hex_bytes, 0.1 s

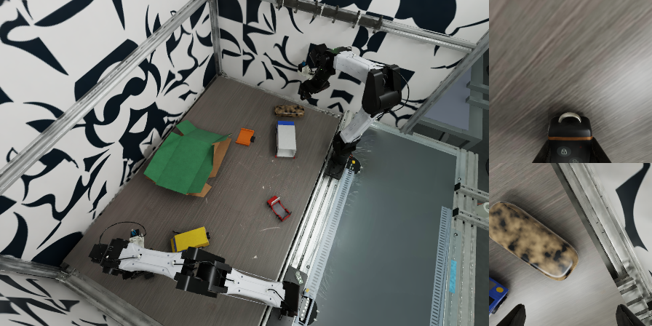R 297 814 834, -15 97 21, 83 1 56, 74. L -336 924 114, -1 100 -1, 94 1 35, 31. Camera 944, 0 87 50, 100 0 0

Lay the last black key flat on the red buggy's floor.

80080080080080080031D7FE8067D781280680AD09
